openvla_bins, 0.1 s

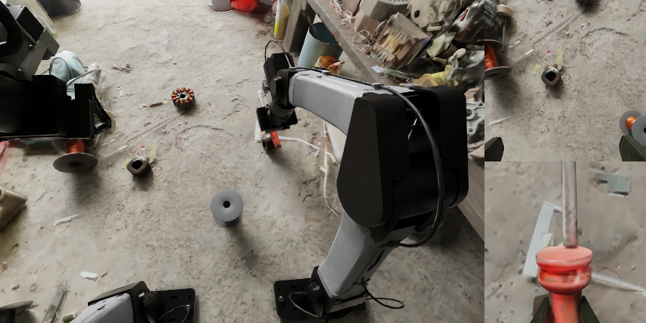R 91 -109 618, -3 16 99, 98 -21 6, 23. L -256 -58 299, -6 1 100, 100 -5 6, 92. Camera 550, 3 -49 -87

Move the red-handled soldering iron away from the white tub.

108 123 130 126 132 135 0 128 128 128 128 128 128 255
